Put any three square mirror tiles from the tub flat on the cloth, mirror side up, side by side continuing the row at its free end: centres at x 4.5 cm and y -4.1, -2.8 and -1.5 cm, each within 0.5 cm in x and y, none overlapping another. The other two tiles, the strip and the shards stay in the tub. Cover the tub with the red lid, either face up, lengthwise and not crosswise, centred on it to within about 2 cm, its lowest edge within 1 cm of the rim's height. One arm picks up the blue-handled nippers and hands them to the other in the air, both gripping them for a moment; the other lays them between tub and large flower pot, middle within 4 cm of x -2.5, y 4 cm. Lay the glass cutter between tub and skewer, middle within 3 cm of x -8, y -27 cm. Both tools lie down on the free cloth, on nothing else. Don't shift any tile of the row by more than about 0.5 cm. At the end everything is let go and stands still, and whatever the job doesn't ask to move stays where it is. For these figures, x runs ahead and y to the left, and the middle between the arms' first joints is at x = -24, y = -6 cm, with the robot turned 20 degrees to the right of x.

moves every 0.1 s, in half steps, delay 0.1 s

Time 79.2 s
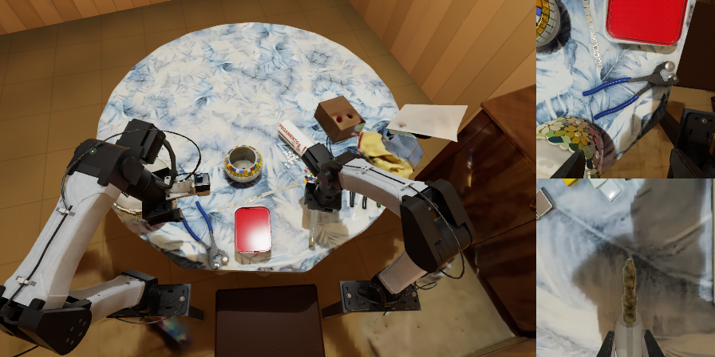C562 R538711336490600500598509484021 L451665318529595505518500402064

hold
hold
R497504501
R497508501
R497516501
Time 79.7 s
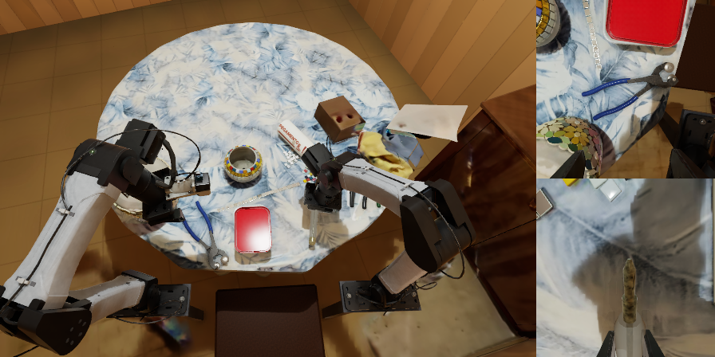C562 R537711337490600500598510484021 L451665317530595505519500402064

R498524499
R500528496
R502532490
R504530489494500498500
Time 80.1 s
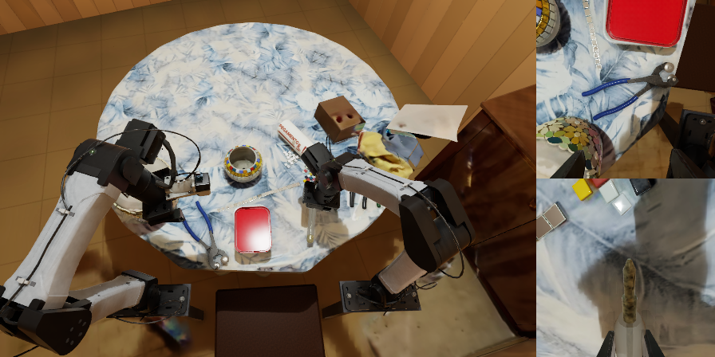C562 R536712338489599503598512484021 L451665317530595505519500402064

R505524487494500498500
R505520487494500498500
R502518488494500498500
R502516488494500498500
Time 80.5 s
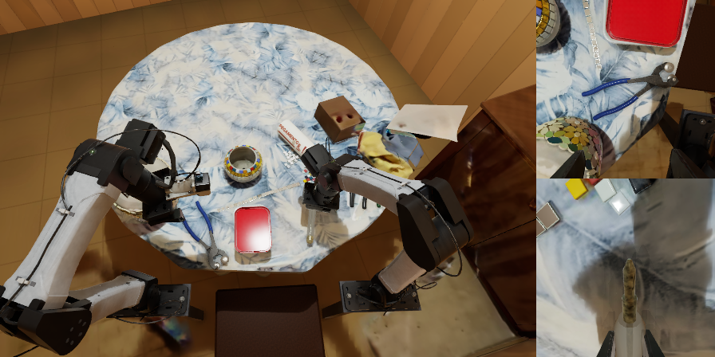C562 R537713338489599503598512484021 L451665317530595505519500402064

R502516488494500498500
R502514490
R500510494
R500504496
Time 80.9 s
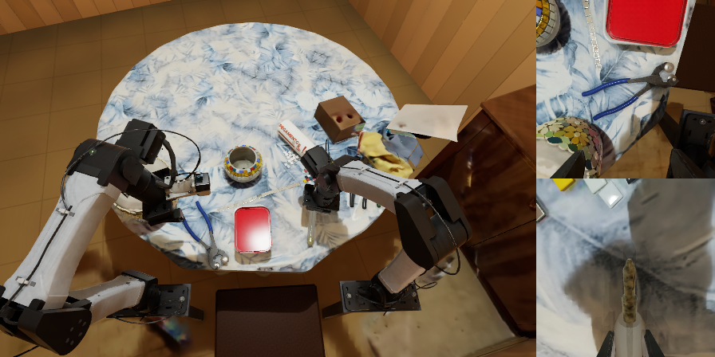C562 R537715337490599501598510483021 L451665317530595505519500402064

hold
hold
R499502497500500500520
R499502497500500500520
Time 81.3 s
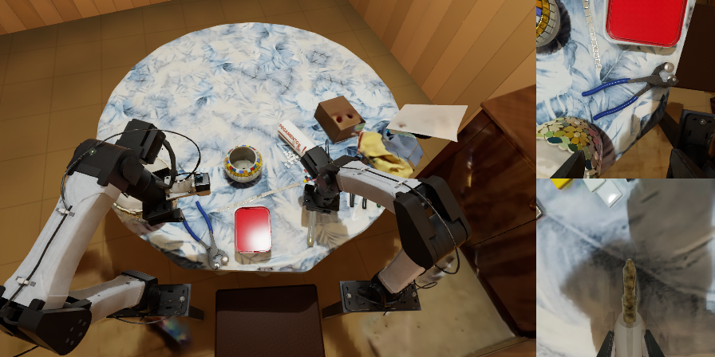C562 R537715337490599501598510483029 L451665317530595505519500402064

R500500500500500500511
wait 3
R499496502
R499492502
R499490502
R499488502
R499484504
R498482506
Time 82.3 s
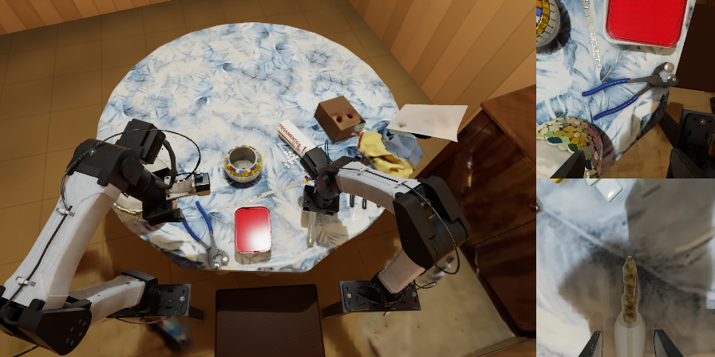C562 R537715336490600500598510483040 L451665317530595505519500402064

R497478507
R495474509
R493470512
R492464516505500504500
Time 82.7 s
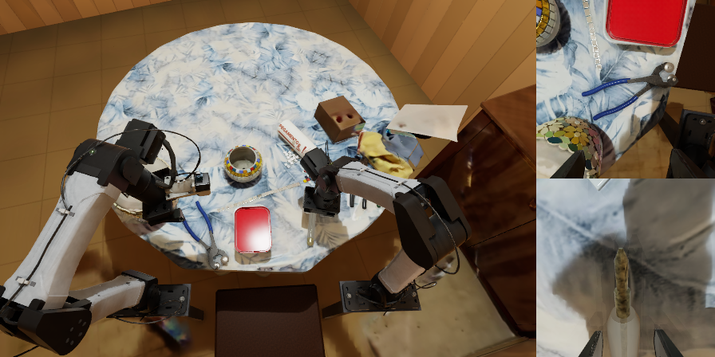C562 R538715335491600498598508483040 L451665317530595505519500402064

R489444517507500505500
R488426519509500505500
R490398515513500505500
R490374509517500506500
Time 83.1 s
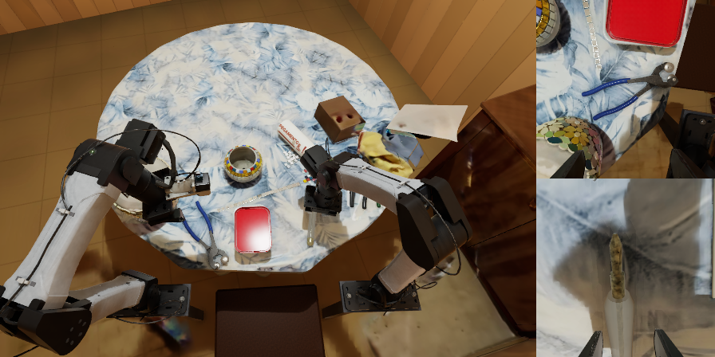C562 R539709334494600495598505483040 L451665317530595505519500402064

R495362490532500499500
R504362474547500490500
R512378468549502484500
R517396479547508484500
